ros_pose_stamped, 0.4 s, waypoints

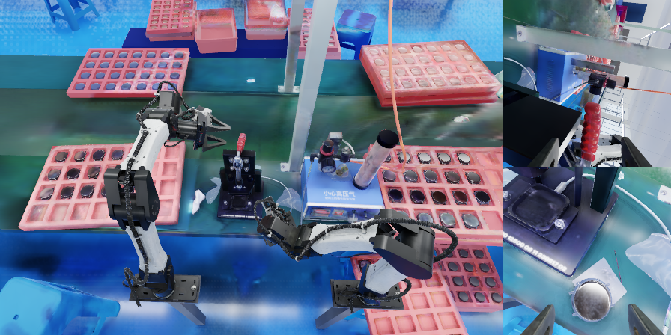R 210 -20 60, 68 25 -69, 44 -89 12, 64. L 396 138 279, 11 -95 -28, 20 -26 95, 55. Camera -196 35 978, 56 2 -83, 3 -100 0
right_pose: {position: {x: 0.2105, y: -0.0204, z: 0.0601}, orientation: {x: -0.889, y: -0.234, z: -0.391, w: 0.036}}
right_gripper: {position: 0.0638}
left_pose: {position: {x: 0.3962, y: 0.1382, z: 0.2793}, orientation: {x: 0.794, y: 0.111, z: -0.017, w: 0.598}}
left_gripper: {position: 0.0549}

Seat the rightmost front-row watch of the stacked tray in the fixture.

right_pose: {position: {x: 0.2114, y: -0.0303, z: 0.0742}, orientation: {x: -0.854, y: 0.064, z: -0.516, w: 0.026}}
right_gripper: {position: 0.0633}
left_pose: {position: {x: 0.3959, y: 0.1380, z: 0.2801}, orientation: {x: 0.794, y: 0.107, z: -0.019, w: 0.598}}
left_gripper: {position: 0.0522}
